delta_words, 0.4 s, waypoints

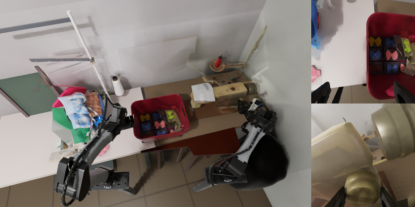R 593 1059 646, -19 3 98, 89 43 16, 50. L -201 892 416, 5 84 54, 97 -17 18, 92. Camera 1184, -2 86 52, 100 3 0

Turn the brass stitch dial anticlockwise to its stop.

R up 1 away 4 tipaway 9 tipright 44 close 42 L right 0 tipaway 0 open 1
